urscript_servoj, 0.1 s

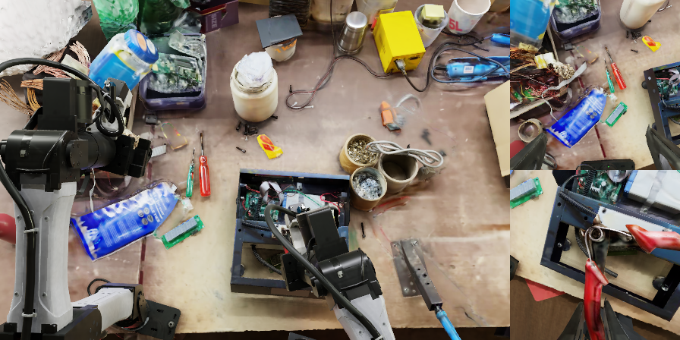R joints 33 66 59 -68 -10 5, 170 -80 163, 12 30 -95, 51 -84 -20, 17. L joints 13 76 98 -86 7 12, 266 274 308, 46 -1 -89, -1 -100 1, 92. Camera 19 -42 1019, 35 10 -93, 27 -96 0
servoj([0.5772, 1.1453, 1.0323, -1.1901, -0.1831, 0.0941]) # right
rq_move(207) # right
servoj([0.2341, 1.3291, 1.7059, -1.4933, 0.1257, 0.2140]) # left
rq_move(0) # left

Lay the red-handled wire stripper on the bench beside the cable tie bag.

servoj([0.7387, 1.1383, 1.0473, -1.1703, -0.1197, 0.2367]) # right
rq_move(248) # right
